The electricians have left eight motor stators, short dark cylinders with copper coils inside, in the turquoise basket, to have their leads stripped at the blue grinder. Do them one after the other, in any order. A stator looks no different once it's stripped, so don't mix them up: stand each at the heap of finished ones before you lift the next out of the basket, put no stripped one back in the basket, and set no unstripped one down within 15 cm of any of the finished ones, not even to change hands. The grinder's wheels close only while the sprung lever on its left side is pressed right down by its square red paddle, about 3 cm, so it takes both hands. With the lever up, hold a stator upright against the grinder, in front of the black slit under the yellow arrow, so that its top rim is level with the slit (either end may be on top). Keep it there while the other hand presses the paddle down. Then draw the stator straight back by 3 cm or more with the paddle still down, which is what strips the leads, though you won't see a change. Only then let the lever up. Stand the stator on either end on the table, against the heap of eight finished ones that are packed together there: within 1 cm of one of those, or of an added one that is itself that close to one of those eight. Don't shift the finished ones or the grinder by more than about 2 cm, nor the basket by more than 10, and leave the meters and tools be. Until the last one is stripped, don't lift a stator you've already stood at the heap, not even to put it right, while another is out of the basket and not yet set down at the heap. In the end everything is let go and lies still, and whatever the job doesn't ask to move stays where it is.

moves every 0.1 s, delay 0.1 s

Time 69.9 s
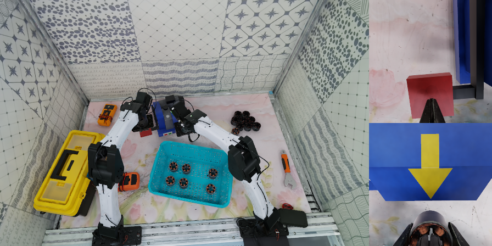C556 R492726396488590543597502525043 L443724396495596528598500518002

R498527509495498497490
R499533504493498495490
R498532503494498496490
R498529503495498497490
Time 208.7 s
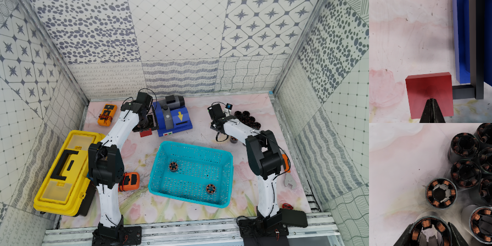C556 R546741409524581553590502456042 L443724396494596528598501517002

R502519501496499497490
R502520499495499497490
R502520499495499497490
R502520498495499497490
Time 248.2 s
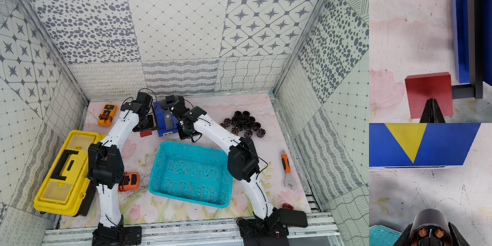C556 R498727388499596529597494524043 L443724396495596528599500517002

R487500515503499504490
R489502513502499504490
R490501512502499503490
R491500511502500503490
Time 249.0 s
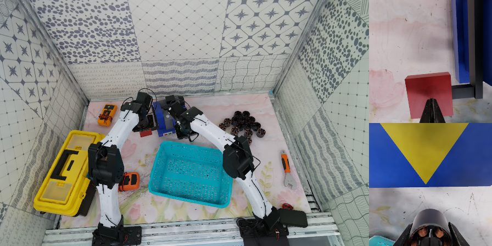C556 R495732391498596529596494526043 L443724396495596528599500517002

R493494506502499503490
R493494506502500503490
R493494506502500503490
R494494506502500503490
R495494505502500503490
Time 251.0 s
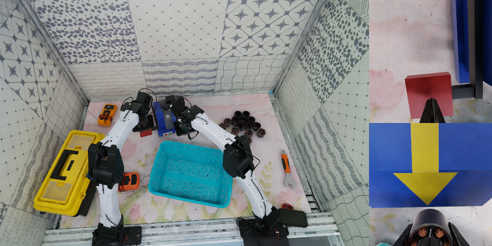C556 R493730396493594533597499525043 L443724396495596528599500517002

R495507514505499503490
R496508509503498502490
R496508505 L500500499
R496505503
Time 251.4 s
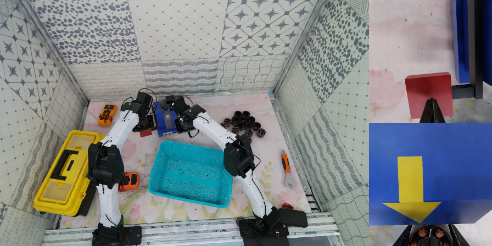C556 R494730399490593536597501524043 L443724396495596528599500517002

R496505502501499500490
R497505502 L500506499
R498504502 L500511499
R498504501 L500520500
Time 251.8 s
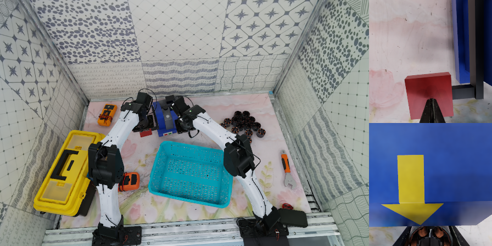C556 R493731399490593536597501524043 L443725396495596528599501517002

R498504501 L500526501
R498504501 L501530503
R498503501 L501535503
R498503501 L501531503
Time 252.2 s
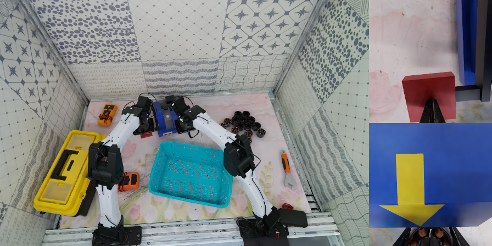C556 R493731399490593536597501524043 L443730395495596529599500517002

R498502501 L501531502
R498500501 L501532502
R498499501 L501533501
R498499501 L501531501
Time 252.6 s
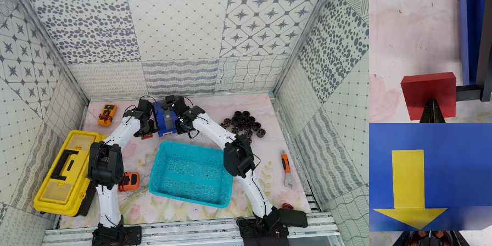C556 R493732399490593536597501525043 L443734396494595531599500517002

R498499501 L501531500497500500500
R498499501 L501533500496500500500
R498499501 L501536500496500500500
R498499501 L501539500496500500500
R499499501 L501541500496500500500
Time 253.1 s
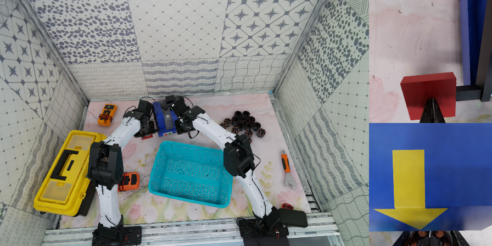C556 R493732399490593536597501525043 L443735396494595531599500517002

R499499501 L501543500496500500500
R499499501 L501542500496500500500
R499499501 L501542500496500500500
R499499501 L501542500495500500500
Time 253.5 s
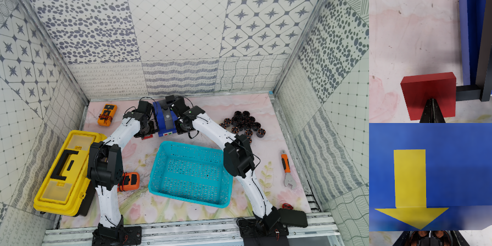C556 R493732399490593537597500525043 L443735396495594532599500517002

L501542500495500500500
L501542500495500500500
L501542500495500500500
R499499501 L501542500495500500500
L501542500495500500500
L501543500495500500500
L501543500495500500500
L501542500495500500500
L501542500495500500500
L501542500495500500500
L501543500495500500500
L501542500495500500500
L501543500495500500500
L501542500495500500500
L501542500495500500500
L501542500495500500500
L501542500495500500500
L501542500495500500500
L501542500495500500500
L501542500495500500500
L501542500495500500500
L501542500495500500500
R503501491496500498490 L501543500495500500500
R507502483492500495490 L501543500495500500500
R507503482492500495490 L501542500495500500500
R509502476490500494490 L501542500495500500500
R512503471488500492490 L501542500495500500500
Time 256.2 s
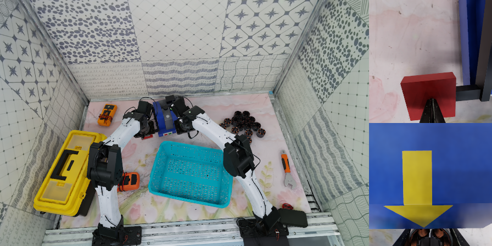C556 R493732399490592537597500525043 L443735396495594533599499517002

R515503468486501491490 L501542500495500500500
R516502471487501491490 L501543500495500500500
R517502472487502492490 L501543500494500500500
R517503471487502492490 L501542500495500500500
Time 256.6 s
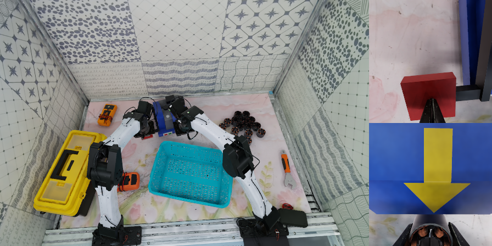C556 R492731396492594534596499527043 L443735396495594533599499517002

R517504470487502491490 L501543500495500500500
R516503473488502492490 L501543500494500500500
R514500475489501493490 L501542500495500500500
R514499477490502493490 L501542500495500500500
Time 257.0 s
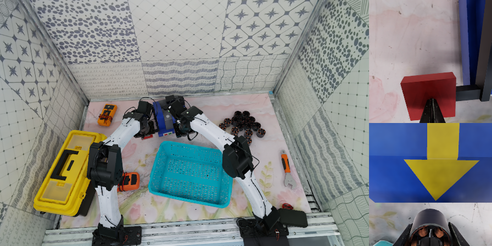C556 R493731393494595531596498527043 L443735396495594533599499517002

R513500480491502494490 L501543500494500500500
R512501482492502495490 L501542500494500500500
R513502483492502495490 L501542500495500500500
R513502483492502494490 L501542500495500500500
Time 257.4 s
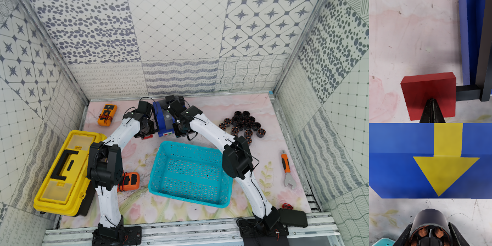C556 R492730393493595531596498527043 L443735396495594533599499517002

R513502483492502494490 L501543500494500500500
R513502483492502494490 L501542500495500500500
R514502483492502494490 L501542500495500500500
R514503483492502494490 L501543500494500500500
R514504483492502494490 L501543500494500500500
R513504484492501494490 L501542500495500500500
R512504486493500495490 L501542500495500500500
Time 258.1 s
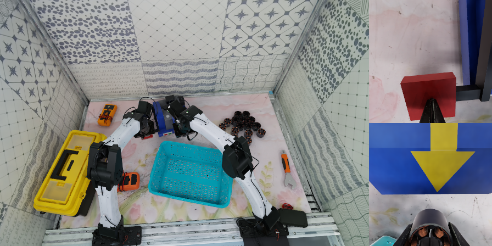C556 R493729392495595530597498526043 L443735396495594533599499517002

R510505489494500496490 L501542500495500500500
R508506491495500496490 L501542500494500500500
R506505494497500497490 L501542500494500500500
R504504497 L501542500495500500500
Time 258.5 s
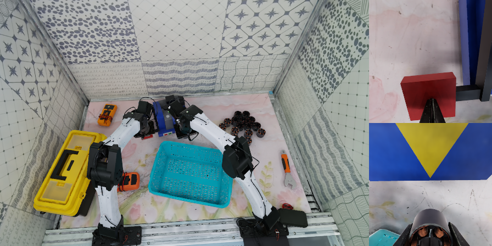C556 R495729389498597526597495526043 L443735396495594533599499517002

R501503499 L501542500495500500500
R501503500 L501542500495500500500
R501503500 L501543500494500500500
R501503500 L501542500494500500500
R501503500 L501542500495500500500
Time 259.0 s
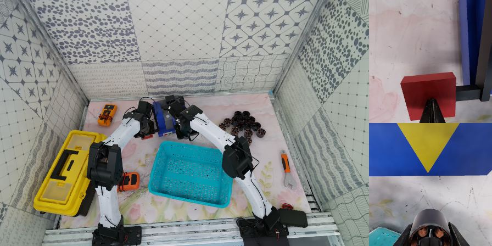C556 R495730389499597525597495526043 L443735396495594533599499517002

R500502501 L501542500495500500500
L501543500494500500500
R499499502 L501543500494500500500
R499499502 L501542500495500500500
L501542500495500500500
R505487504503501502490 L501528500494500500500
R511476506505502504490 L501513500495500500500
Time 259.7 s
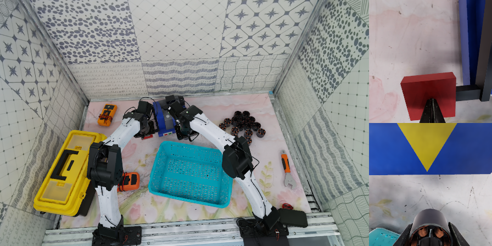C556 R496730389499597525597495526043 L443735396495594533599499517002

R524471505504503503490 L501499500495500500500
R534463503504503503490 L501485500495500500500
R542459504504504504490 L501477500495500500500
R545463501502503503490 L500473497495500500500
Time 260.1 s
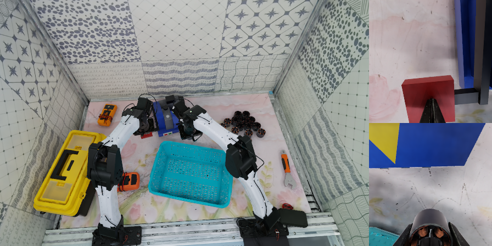C556 R502729389500597524597494523043 L443728397495594533599499517002

R542472498501502503490 L499489493493500501500
R540479496501501503490 L499502490492500501500
R540483493501501503490 L500511491493500501500
R538482493502500505490 L500513494494500501500
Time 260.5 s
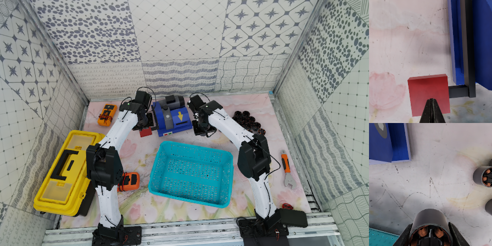C556 R519725390503597523598493516043 L443721397495594533599499517002

R537481495504500506490 L501512497495500500500
R537481496505500506490 L501512498496500500500
R537484497505500505490 L502510499497500500500
R537487497505500505490 L502506500
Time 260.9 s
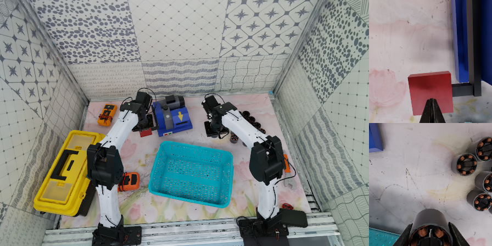C556 R532724387503597522599494513043 L443723396494595529599501517002

R536489496504500505490 L502502500
R536489495504500505490
R536489496505499505490 L501499501
R536489495505499505490
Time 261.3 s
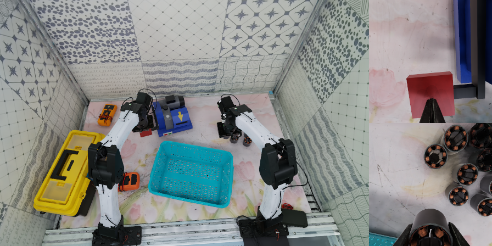C556 R547725386503597522599495509043 L443724396494596528598501517002

R535489495505499505490
R535489495505499505490
R535490494505499504490
R535491494505499504490
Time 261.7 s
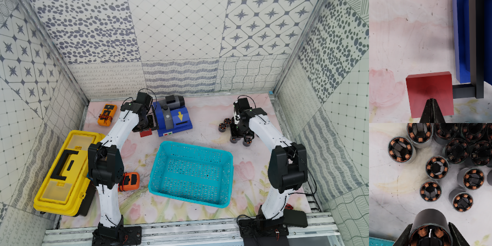C556 R561726384503597523600496504043 L443724396494596528599501517002

R535491494505499504490
R535491494505499504490
R535491494505498504490
R535492493505498504490
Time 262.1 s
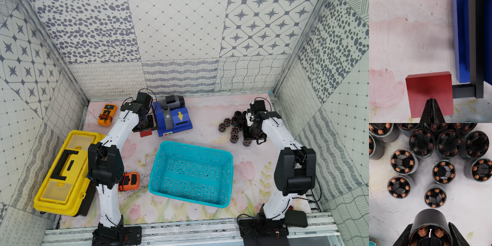C556 R575727381503597523600497500043 L443724396495596528599501517002

R535492494505498504490
R534492494505498504490
R531497496505498504490
R528503498505497504490
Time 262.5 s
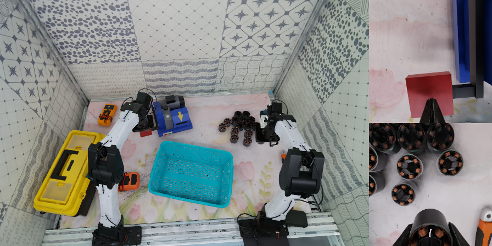C556 R589729379503597523600498496043 L443724396495596528599501517002

R514512502505496503490
R503520507504496503490
R496526510504496503490
R493528513503496503490
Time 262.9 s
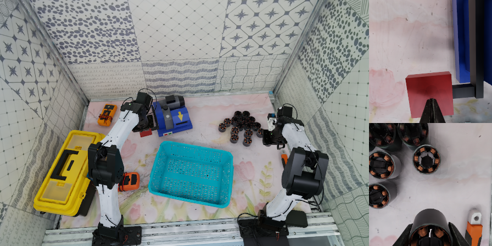C556 R597733378503597525600498495043 L443724396495596528599501517002

R493524514504496503490
R494520515504496503490
R494511513504497503490
R494508512504497503490
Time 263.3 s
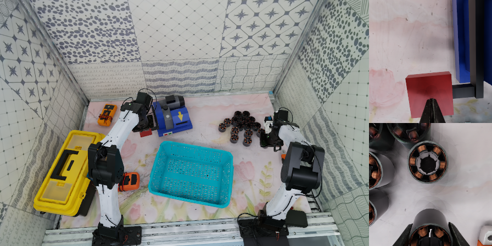C556 R597742380503597525600498496043 L443724396495596528599501517002

R493507512503497503490
R493506510503497504490
R493507510502497504490
R493504511502498503490
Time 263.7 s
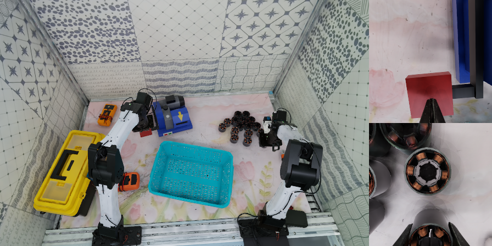C556 R597745382503597525600498496043 L443724396495596528599500517002

R494502512503498503490
R494500514503498503490
R495499516503498503490
R495499516503498503490
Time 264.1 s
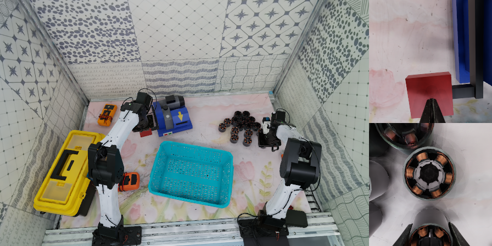C556 R597746383502597524600499497043 L443724396495596529599500517002

R495500516504498503490
R494500516504498503490
R495500516505498503490
R495500516505498503490
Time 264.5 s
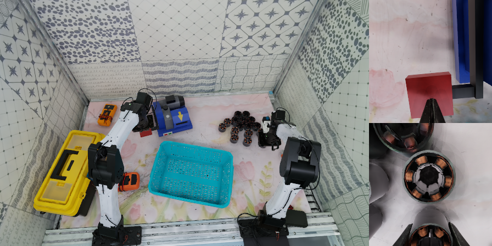C556 R597746383502597523600499497043 L443724396495596529599500517002

R494500516505498502490
R494501516505498502490
R495500516505498502490
R495500516505498503490
R494500516505498503490
R495500516505498503490
R498496510505498503490
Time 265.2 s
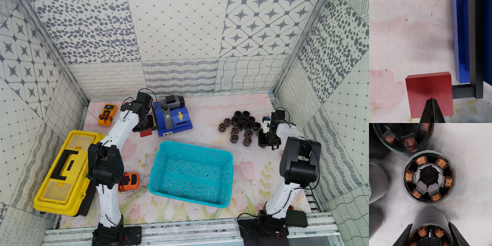C556 R597746383502597523600499497043 L443724396495596529599500517002

R501491503506498503490
R497489505506498503490
R492487507505498503490
R491488510505498503490
R493489511505498503490
R493490513505498502490
R494492514505498502490
R494492514505498502490
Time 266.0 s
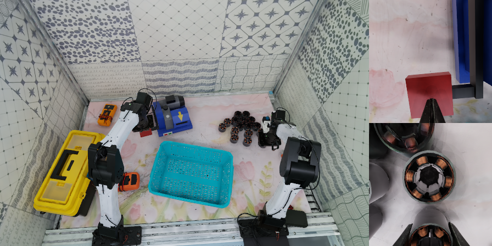C556 R597746384502597524600499497043 L443724396495596529599500517002

R496492513504499503490
R496493511504499503490
R496494509503499503490
R496494507503499503490
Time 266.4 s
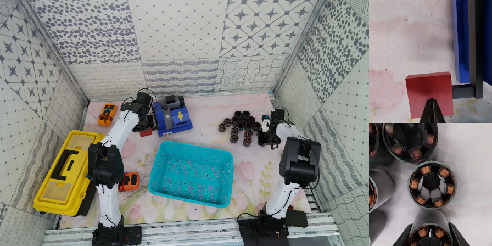C556 R596746385502597525600499498043 L443724396495596529599500517002

R496494507503499503490
R496495506502499503490
R497496505
R498498502
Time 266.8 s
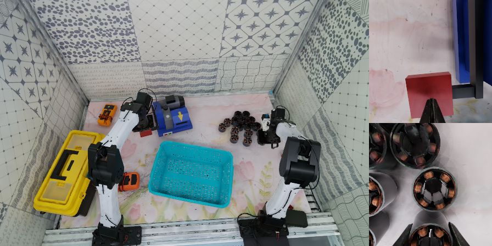C556 R596744387500596527600500498043 L443724396495596529599500517002

R498501499
R499502498
R499502497
R500501498
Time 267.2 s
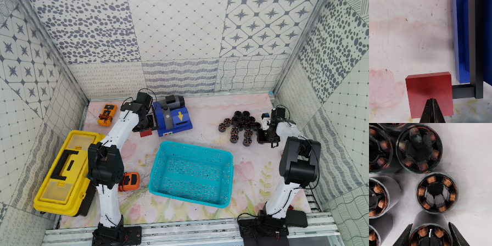C556 R595744387499596528600501499043 L443724396495596529599500517002

hold
hold
hold
hold
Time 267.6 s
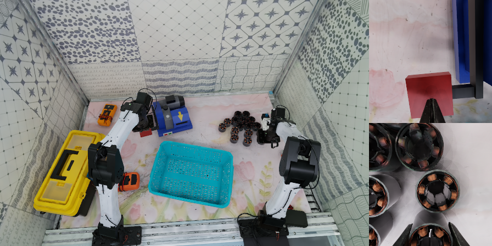C556 R595744387499596527600502499043 L443724396495596529599500517002

R501503501
R501506501
R501506501
R501505502
R501504503
R501504503
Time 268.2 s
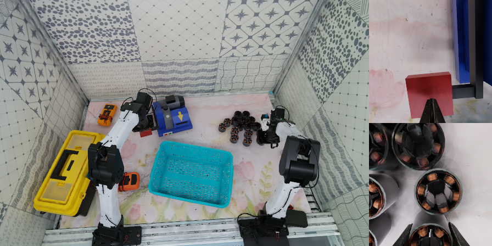C556 R595746387498597526600502499043 L443724396495596529599500517002

R501503502
R501502502
R501502502
R501501501
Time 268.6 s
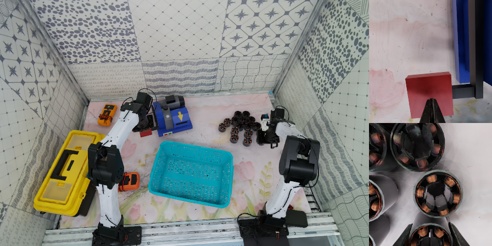C556 R595746387498597526600502499043 L443724396495596529599500517002

R501501501
R500502499
R500502499
R500502498
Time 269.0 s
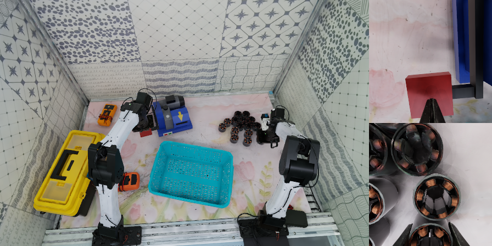C556 R595746388499596528600502499043 L443724396495596529599500517002

R499502497
R500502498
R500501498
hold
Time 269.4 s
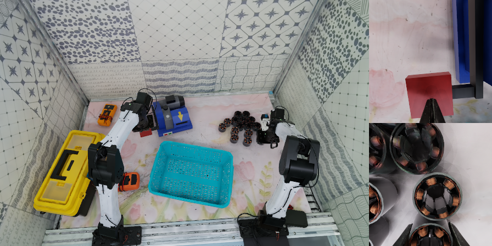C556 R595746388499596527600502499043 L443724396495596529599500517002

hold
R500500499500500500521 L500495500500500500540
R500500499500500500521 L500490500500500500540
R500500499500500500515 L500485499500500500540
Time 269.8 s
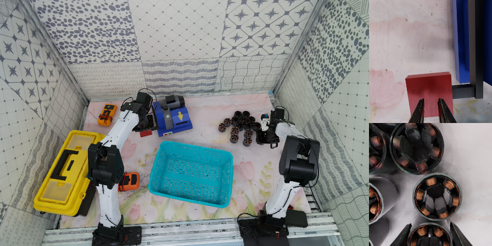C556 R595746388499596528600502499055 L443723396495596529599500517030

L500482498499500500540
R500492498 L500483495499500500540
R500483499 L500485491498500500524
R500469499 L500488487498500500509
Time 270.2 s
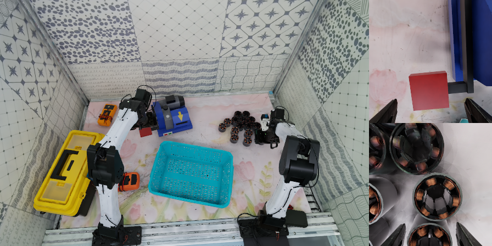C556 R595747387499596527600502499063 L443719397495595530599500517087

R500454501 L500486485
R501443500 L502484484
R501441494 L503482481
R500450480 L503482479
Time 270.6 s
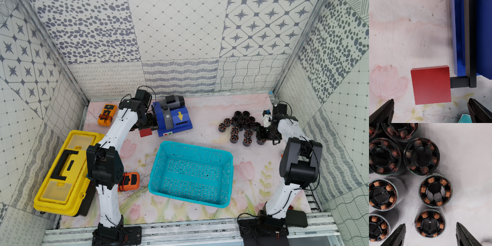C556 R595737388499596528600502499063 L443718394494596528599501517092

R499457470 L503483479
R499467461 L502484479
R500474456 L501485480
R499484453 L501486481
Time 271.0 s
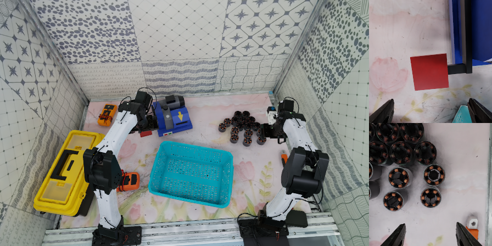C556 R595724381500596529600501498063 L444716390495596528599500517092

R498489459 L500487483
R497492467 L500487484
R497493479 L500489488
R497494482 L500489489
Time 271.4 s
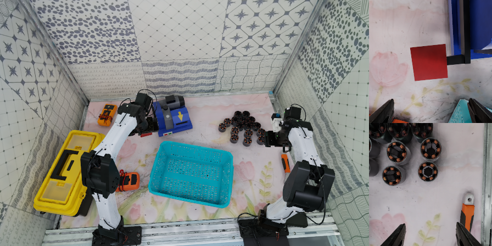C556 R596721370500596528600501497063 L445714386496596528599500517092

R497494484 L499490489
R497494483 L499490489
R497493484 L498490489
R498493486 L498489490
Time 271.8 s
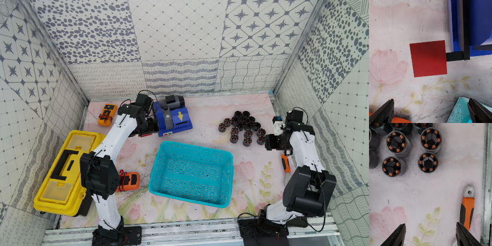C556 R596721366500596527600501498063 L446714385496596528599499517092

R498494486 L498490490
R498494487 L499490491
R497494487 L499490491
R497495490 L498490491
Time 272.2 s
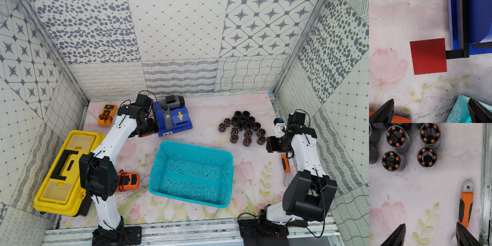C556 R596720363500596528600501498063 L446713384496596528599499517092

R497496493 L498491492
R497497495 L497491492
R497497495 L497491493
R497497496 L498491493
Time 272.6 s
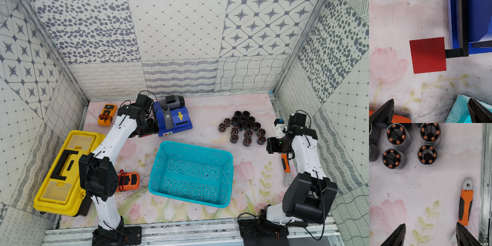C556 R596720362500596528600501498063 L446713383496596528599499517092

R497496496 L498491495
R498497496 L498495496
R499497497 L499500498
L499502499
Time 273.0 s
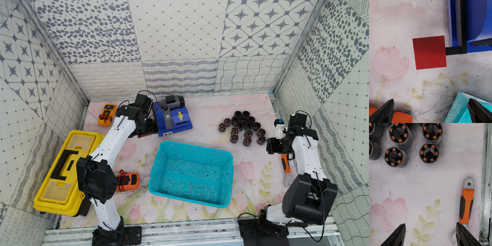C556 R596719361499596528600501499063 L446710382495596529598500517092

L500502500
hold
hold
hold
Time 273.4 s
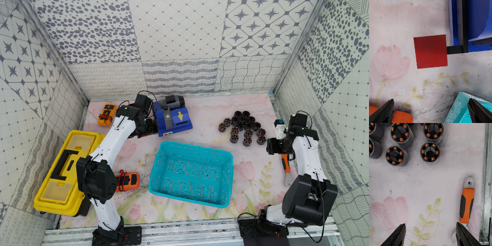C556 R596719360498596528600502499063 L445711382495596529598500518092

hold
hold
hold
hold
